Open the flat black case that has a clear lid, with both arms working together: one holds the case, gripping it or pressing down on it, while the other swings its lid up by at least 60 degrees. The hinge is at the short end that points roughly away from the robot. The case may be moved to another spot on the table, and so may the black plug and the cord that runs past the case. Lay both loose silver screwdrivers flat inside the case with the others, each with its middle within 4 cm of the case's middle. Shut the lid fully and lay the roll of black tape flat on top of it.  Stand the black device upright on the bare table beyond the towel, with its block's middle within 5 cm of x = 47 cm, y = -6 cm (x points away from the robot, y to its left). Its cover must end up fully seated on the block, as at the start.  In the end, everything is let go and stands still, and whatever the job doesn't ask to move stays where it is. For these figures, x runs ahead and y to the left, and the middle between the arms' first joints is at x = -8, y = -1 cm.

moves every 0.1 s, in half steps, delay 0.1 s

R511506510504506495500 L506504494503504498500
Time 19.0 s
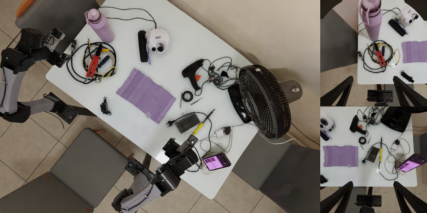C586 R532758228530587538579500439092 L392756337529587540578502438092

R524514518509514492500 L510510486504506495500
R532538531515524486500 L518528465508512490500
R534546542522530479500 L528534444515518486500
R529566548524534475500 L534550416516524480500
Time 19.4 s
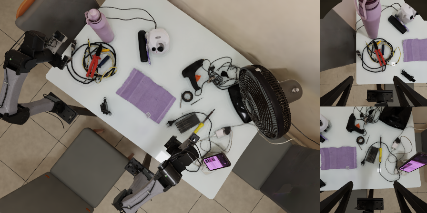C586 R533766230531588536576501435092 L392762334530587538577502436092

R532572553527536473500 L538556404516524477500
R533584557529538474500 L539568398514522477500
R535586561530540473500 L539574398511520476500
R536584563531540475495 L534572409512514478500
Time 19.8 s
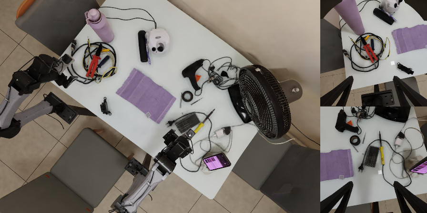C586 R533784234538586534568499427092 L396774317540584536566501425092

R535580565533540474495 L529566419510510479500
R531582559528536477500 L527556432510506479500
R522592552520530482500 L524548441509502480500
R512578533510522489500 L526544448506500480500
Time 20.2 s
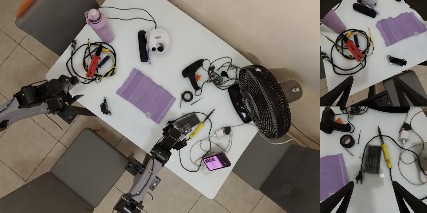C586 R533808241548582532556499417088 L401790297552580529550499413092

R502562518501512494500 L528538451505500478500
R506524513504508495500 L536536448505504475500
R508504509506506494500 L543536446503508472500
R508494509505506492500 L551542443501514468500
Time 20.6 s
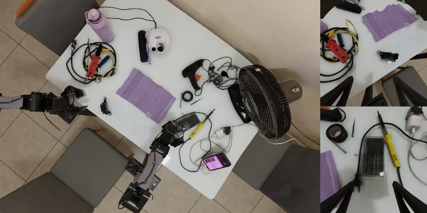C586 R532819242549582528552498415088 L404800284559577523537499407092

R506494506503504493500 L557544444500516467500
R505496504501504494500 L551548450499518469500
R505498504501504494500 L546546453500518474500
R504498502 L527540473501510483500
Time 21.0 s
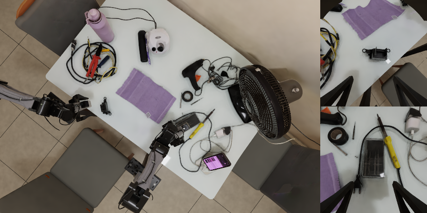C586 R532818243551581529551499414088 L409814274566573514523499403092

L513536484503506493500
L511516495503502493500
L510502501501498494500
L512492500500498493500
